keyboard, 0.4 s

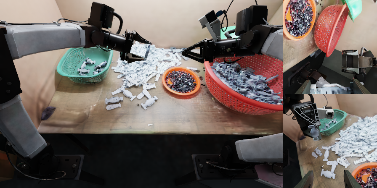R 166 297 415, -86 36 35, 48 37 80, 47. L 18 315 447, 94 33 3, 30 -90 32, 62. Camera 549, 0 80 60, 100 0 0

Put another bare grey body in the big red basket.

R> a46 f23 s6 k2 q4 j3 x1 L> d4 f10 s7 k2 e2 l1 x7
